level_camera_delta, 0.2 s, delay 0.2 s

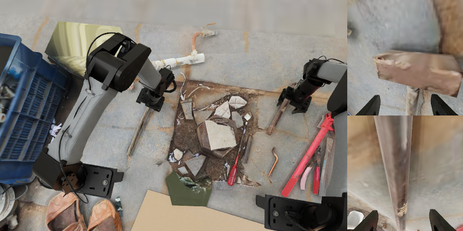R 448 851 287, -11 97 -21, 84 -2 -54, 69. L -182 834 317, -36 93 8, 87 36 -34, 65. Camera 887, -7 95 29, 100 8 0

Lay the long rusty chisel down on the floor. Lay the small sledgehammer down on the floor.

R497409499503501500501 L495420486503501496501
